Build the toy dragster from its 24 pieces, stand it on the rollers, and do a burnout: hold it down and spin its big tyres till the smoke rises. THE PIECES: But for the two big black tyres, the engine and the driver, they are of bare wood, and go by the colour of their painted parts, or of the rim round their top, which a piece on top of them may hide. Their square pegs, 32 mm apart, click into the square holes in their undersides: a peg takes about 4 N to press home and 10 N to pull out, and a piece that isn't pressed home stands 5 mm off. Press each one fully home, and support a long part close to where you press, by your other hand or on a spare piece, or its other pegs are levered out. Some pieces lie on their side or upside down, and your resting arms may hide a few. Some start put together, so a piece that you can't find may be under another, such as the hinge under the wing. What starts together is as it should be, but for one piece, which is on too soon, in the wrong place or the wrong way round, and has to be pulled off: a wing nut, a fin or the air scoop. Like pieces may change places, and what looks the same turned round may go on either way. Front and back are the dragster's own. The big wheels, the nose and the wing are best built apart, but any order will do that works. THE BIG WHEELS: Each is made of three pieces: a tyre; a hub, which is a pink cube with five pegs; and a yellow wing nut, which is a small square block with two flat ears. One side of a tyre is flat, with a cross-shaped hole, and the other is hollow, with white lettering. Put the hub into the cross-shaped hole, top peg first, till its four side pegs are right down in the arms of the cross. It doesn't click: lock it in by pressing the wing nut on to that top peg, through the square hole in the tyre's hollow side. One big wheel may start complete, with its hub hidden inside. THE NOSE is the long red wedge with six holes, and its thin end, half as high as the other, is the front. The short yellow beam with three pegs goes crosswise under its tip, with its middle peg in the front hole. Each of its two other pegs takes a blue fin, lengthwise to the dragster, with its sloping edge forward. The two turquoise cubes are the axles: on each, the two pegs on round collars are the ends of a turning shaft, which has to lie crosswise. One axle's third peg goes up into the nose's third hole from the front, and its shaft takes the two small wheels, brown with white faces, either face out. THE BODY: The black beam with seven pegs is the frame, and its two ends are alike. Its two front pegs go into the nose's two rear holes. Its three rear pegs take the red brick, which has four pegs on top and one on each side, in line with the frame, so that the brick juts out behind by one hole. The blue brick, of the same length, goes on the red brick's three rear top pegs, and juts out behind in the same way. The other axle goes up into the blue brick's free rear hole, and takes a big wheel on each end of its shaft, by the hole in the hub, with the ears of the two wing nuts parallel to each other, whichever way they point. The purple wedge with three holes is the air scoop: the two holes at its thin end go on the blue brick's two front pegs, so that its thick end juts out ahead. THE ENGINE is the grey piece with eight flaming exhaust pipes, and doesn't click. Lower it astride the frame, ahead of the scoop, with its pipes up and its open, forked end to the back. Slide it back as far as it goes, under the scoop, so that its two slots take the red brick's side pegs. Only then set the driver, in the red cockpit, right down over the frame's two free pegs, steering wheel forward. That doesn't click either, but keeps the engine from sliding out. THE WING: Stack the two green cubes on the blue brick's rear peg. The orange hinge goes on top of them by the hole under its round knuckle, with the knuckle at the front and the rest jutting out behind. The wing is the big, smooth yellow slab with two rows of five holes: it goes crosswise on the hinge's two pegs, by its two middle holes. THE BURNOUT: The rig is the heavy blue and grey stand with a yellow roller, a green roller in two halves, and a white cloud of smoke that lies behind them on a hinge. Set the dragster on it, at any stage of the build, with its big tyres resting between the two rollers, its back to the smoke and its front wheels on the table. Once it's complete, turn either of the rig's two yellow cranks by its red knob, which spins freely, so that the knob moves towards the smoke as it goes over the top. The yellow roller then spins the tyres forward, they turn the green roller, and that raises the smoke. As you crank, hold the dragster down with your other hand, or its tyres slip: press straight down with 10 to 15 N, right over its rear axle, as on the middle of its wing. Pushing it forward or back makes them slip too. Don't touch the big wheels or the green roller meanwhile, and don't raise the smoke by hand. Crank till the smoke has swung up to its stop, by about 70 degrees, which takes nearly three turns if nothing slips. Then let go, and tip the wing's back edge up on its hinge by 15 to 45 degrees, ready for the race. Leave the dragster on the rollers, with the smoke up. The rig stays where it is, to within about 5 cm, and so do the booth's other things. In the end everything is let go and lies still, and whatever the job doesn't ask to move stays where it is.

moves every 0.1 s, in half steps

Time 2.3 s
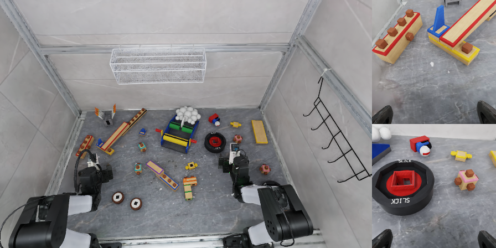C552 R559713365500544590600495502090 L396720350470551580595512528091

L526484497494490494494
L552470492487482487494
L570454491485476483490
L565454483481468481493
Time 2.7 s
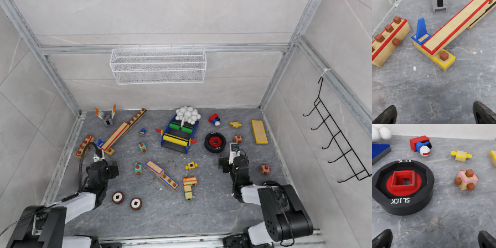C552 R559713365500544590600495502090 L407713352472555579595506530080

L545482468473466485500
L544504456463464486493
L546508452461464486493
L540506458466466490500
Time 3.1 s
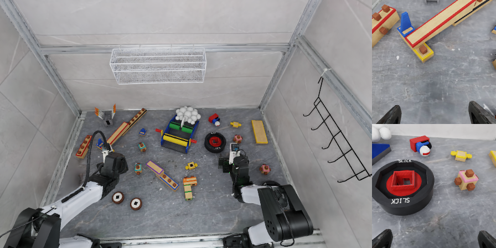C552 R559713365500544590600495502090 L420708352471566569592501538073

L540506458466466490492
L542506456466466490492
L542500460470470493500
L538500462472472493493
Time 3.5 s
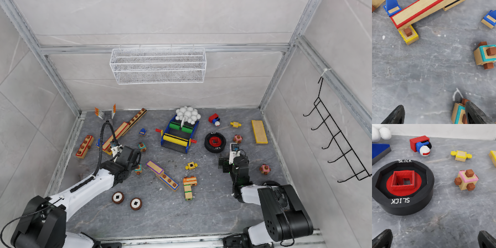C552 R559713365500544590600495502090 L432706350471576557588498548064

L532506457470474493493
L536508458470476491500
L544508458471480487500
L556504458467478484500
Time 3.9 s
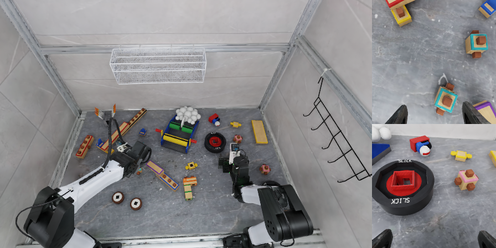C552 R559713365500544590600495502090 L440705348472584547583496556059

L564502457465476484500
L556502458466476488500
L554506452464474490500
L554508448462472490500
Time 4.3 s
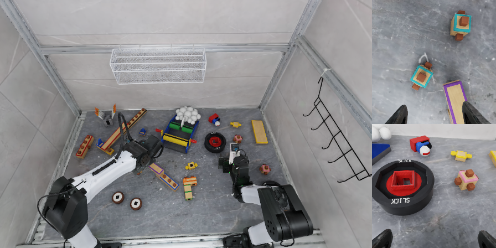C552 R559713365500544590600495502090 L454703348478591536577494564059

L548508454464476492500
L550508454466476492500
L544508456466478494500
L530508459472482497500
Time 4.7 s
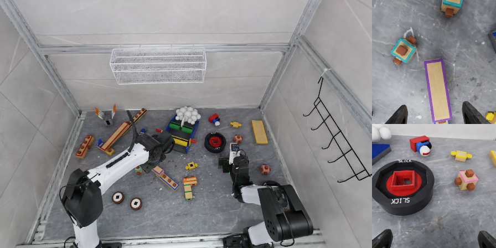C552 R559713365500544590600495502090 L465703347483595525570493571059

L524510461474484499500
L516508463474486501500
L513506471478488501500
L509514470480490503500
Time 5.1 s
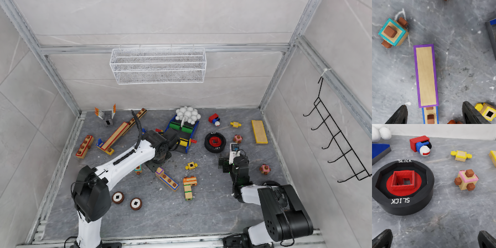C552 R559713365500544590600495502090 L471703347487597520565494575059

L503520468480492503500
L499520470480494505500
L493520474484496505500
L489522475486496507500
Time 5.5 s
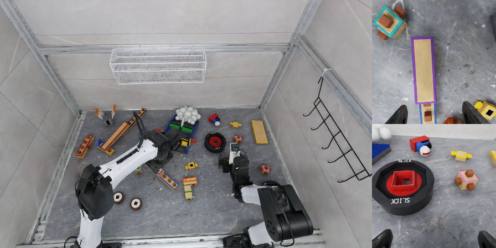C552 R559713365500544590600495502090 L473704346488598516564495577059

L485524475488498507500
L483528477488498509500
L483534477488498509500
L485528479488498507500
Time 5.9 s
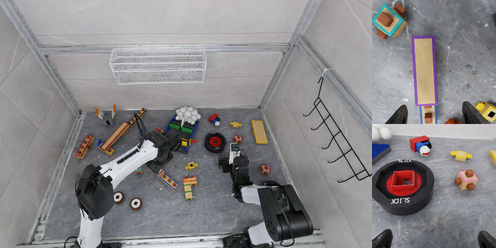C552 R559713365500544590600495502090 L473706346488598516563495577059

L483524479488498507500
L485520479488498507500
L483518477488500509500
L483518477488500509500
L483518477488498509500
L483518477488498509500
L483518477488498509500
L481518477488498509500
L481518477488498509500
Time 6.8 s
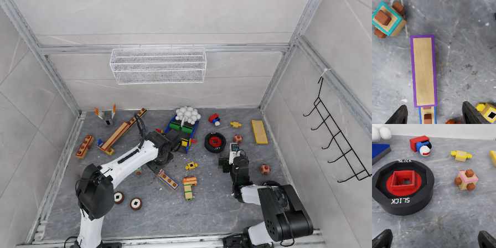C552 R559713365500544590600495502090 L473707346488598515563495577059

L483516477488500509500
L483514479490500508500
L483514479490500508500
L483512479490500508500
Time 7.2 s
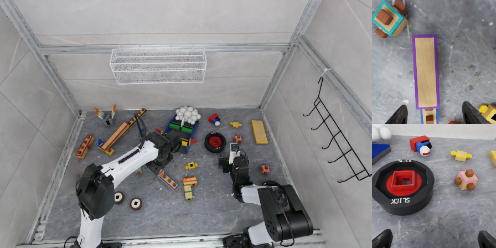C552 R559713365500544590600495502090 L473708345488598514563497577059

L487510481490500508500
L487508481492500508500
L487508481492500508500
L487508483492500508500
L485508483492500508500
L485508483492500508500
L485508483492500508500
L485508483492500508500
L485508483492500508500
L487508483492500508500
L489508485492500506500
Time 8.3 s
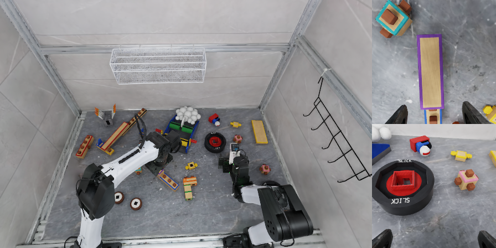C552 R559713365500544590600495502090 L472708344486598512563499578059

L490506490494500504500
L494504494
L496502494
L498502494
L498502494
L498502496
L498502496
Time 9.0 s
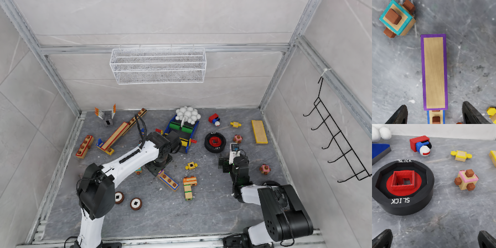C552 R559713365500544590600495502090 L471708343485598511563501578059

L498502496
L498502496
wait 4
L502506496498498500500
L506510496
L506514496500496500500
L508516498500494498500
L510512500500494498500
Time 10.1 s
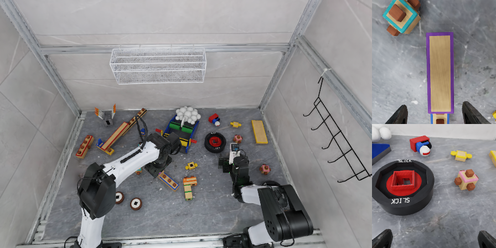C552 R559713365500544590600495502090 L471710342484598509562503578059

L514510505502496496500
L514506505504496496500
L512502507504498496500
L512500507
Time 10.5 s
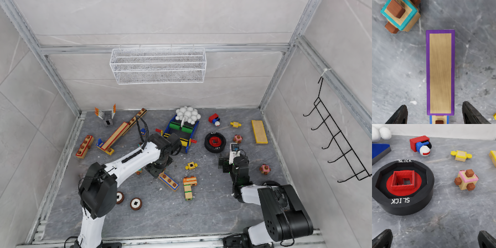C552 R559713365500544590600495502090 L471711342484598508561504579059

L510500506
L510500506
L510500506
L510500506
L510500506
L510500506
L506500504
L504498504
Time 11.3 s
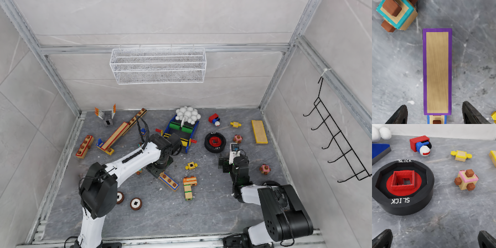C552 R559713365500544590600495502090 L472712342485598509561502579059

L504498502
hold
L502498502
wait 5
L498510504
L496518506
L494520506
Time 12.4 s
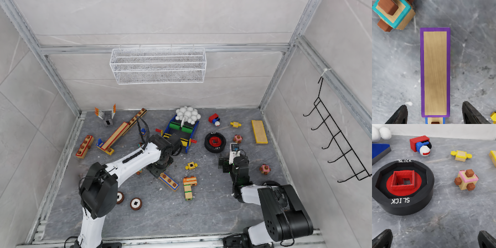C552 R559713365500544590600495502090 L473713342485598510561502579059

L494522504
L496520504
L496522504
L496520506
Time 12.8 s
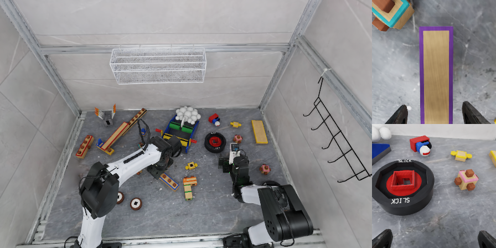C552 R559713365500544590600495502090 L473716342485598510561501579059

L494520506
L494520504
L492518504
L492514506
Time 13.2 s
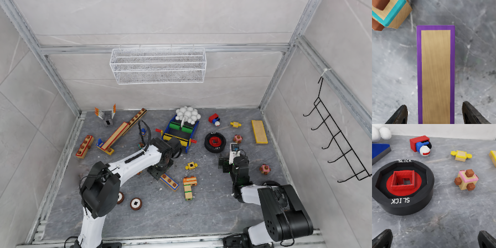C552 R559713365500544590600495502090 L473718343485598510561501579059

L492510506
L494506504
L494506502
L492506502
L492506502
L492506502
L492506502
L492506502
L492506500
L492506502
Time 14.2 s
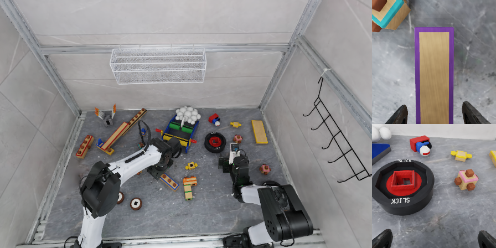C552 R559713365500544590600495502090 L472718343486598510561501580059

L494504500
L494504500
L494502500
L494502500
L496502500
L496502500
L496502502
L496502500
L494502500
L496502502
L496502502
L496502500500500500460
L496502500500500500460
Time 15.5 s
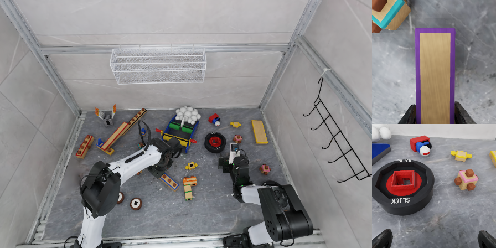C552 R559713365500544590600495502090 L472719343486598510561501580035

L494502500500500500461
L494500500498500502470
L494500500498500502470
L494500500498500502470
L494500500
L494500500
L494500500
L494500500
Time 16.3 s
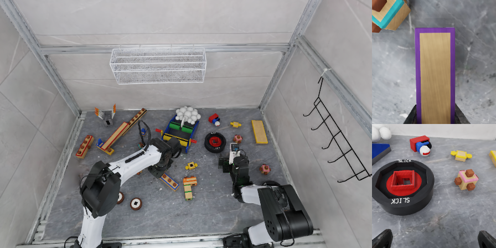C552 R559713365500544590600495502090 L472719343486598510561501580031

L496500500
L496500500
L496500500
L496502500
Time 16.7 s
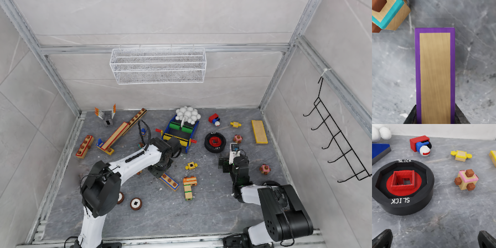C552 R559713365500544590600495502090 L472719343486599509561501580031

L496500500
L496500500
L496500500
L496502500
hold
R490494504502494500500 L494472496
R478490507506488500500 L490442494
R471486511508484500500 L490418492
R461478516510480498500 L496404492504504494490
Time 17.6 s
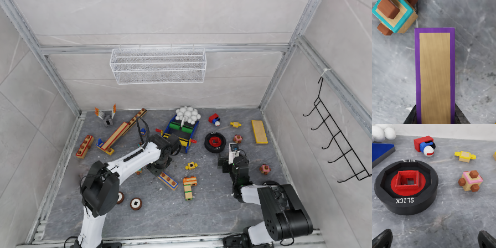C552 R557713365497544590600495506090 L471714343484598507560504580031

R453472520514476499500 L497398488506506490490
R433460525520466499493 L499416488509506482490
R419448530524458501493 L504430492513506473490
R409438530528452501492 L510448496516504467490
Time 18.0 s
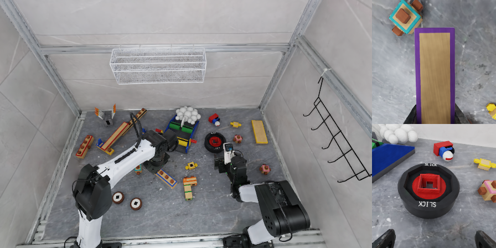C552 R549712367483540590598494521083 L469706342489599508561500579031

R403430528532448501495 L516462501518504465490
R403430520534448502494 L524460503520506457490
R403432514534448500500 L528452503524506447490
R406432506536448500494 L526442501527506439490
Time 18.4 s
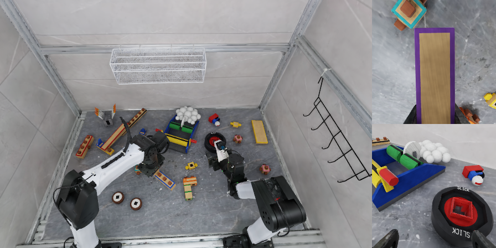C552 R536706368461530587590492543076 L468705339504599510560490579031

R406430502536448500495 L530434503529506435490
R408432494538448500493 L536434508531508435490
R410432490538448500495 L540436508531508433490
R415434484538448500494 L540436508529510433490
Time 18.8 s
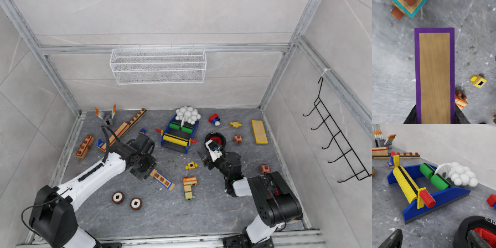C552 R524700367441520578577485562068 L466702336527595516555471579031

R417434478538450500500 L538430506531510433490
R419436472540450500494 L540424508533510431490
R423442467540450500500 L540422506533510431490
R428446463540452500494 L538420506531508431490
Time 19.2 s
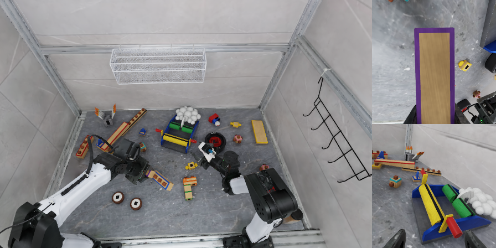C552 R513695363424509564561475575061 L465699333549585522544455577031

R432448461540452498500 L538416506529506429490
R434450455542452498495 L536414504529506429490
R438454453542452500500 L536410502531506429490
R444462449542454500500 L534406500533508429490
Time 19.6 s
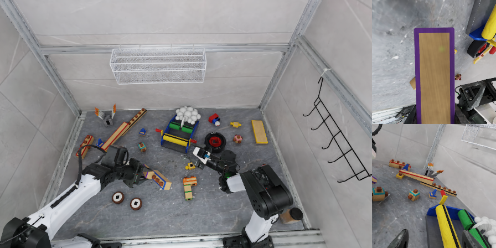C552 R504690357411500546543462582056 L465696331567569526529443577031

R448464446542454500500 L532404497535510430490
R452466444542456500500 L530402499537512432490
R455468442542456500500 L528400497537512436490
R459474442542456500500 L526402497537514442490
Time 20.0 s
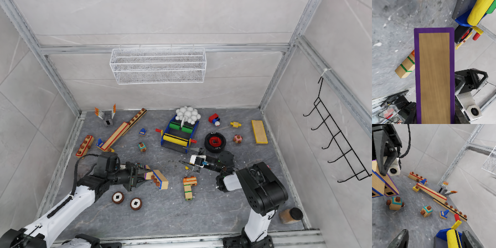C552 R497686349403494525524447581056 L466694330581549531512434575031

R463480440542456500500 L524402497538514448490
R469486441540456500500 L522406497538512456490
R471490439540458500500 L518412495536512462490
R477496441536460500500 L516414495533512467490
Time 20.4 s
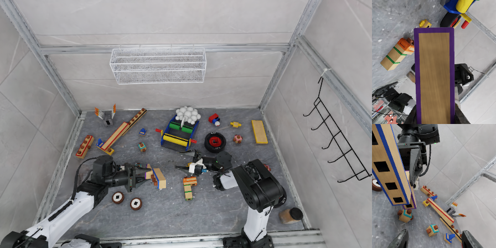C552 R492684340400491503508433573056 L467691329588535533501430572031

R480498445534464500500 L514420495533512471490
R486502457526470499500 L514426493531510473490
R488502465520476499500 L512432491529510477490
R479502477514484501500 L512444493527510483490
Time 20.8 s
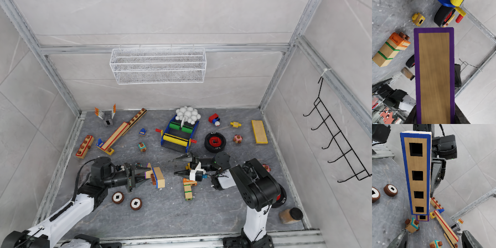C552 R490684333401492487497424565056 L467689329590529533497429570031

R473500485508490500500 L510452494527510487490
R472498491506494500500 L510460494525510489490
R474498499 L510462494522510491490
R476502505 L510460494522508491490
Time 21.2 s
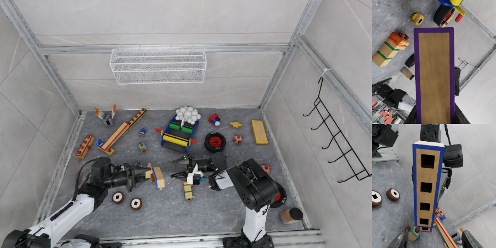C552 R487684330402492482495421561056 L467689329590528533496429570031

R476502509 L510456494524508491490
R479502511494504498500 L510456494525508489490
R479502513494504498500 L510456494525508489490
R477502513494506498500 L510454494524508491490
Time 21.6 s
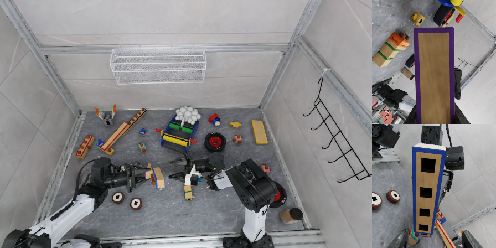C552 R485684329402493480494420560056 L467690329590528533496429570031

R481502513494506500500 L510452496524508491490
R485502515494506498500 L510452496524508491490
R489502516494506498500 L510452496524508491490
R491504516494506498500 L510452496524508491490
